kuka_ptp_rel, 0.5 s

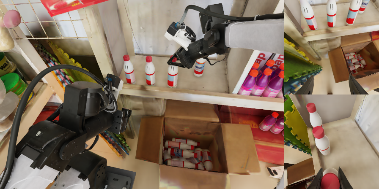R joints 23 117 89 -23 -37 -35, 433 66 631, 22 76 -61, 96 -30 -2, 24. L joints -12 18 22 -44 -1 -1, 192 195 618, 76 -13 -64, -17 -99 0, 56. Camera -75 20 1043, 61 22 -76, 23 -97 -10

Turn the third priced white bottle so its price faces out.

R: PTP_REL {A1 0.00, A2 0.04, A3 -0.04, A4 0.12, A5 0.02, A6 0.33}
R: GRIP(13.5)
L: GRIP(57.4)
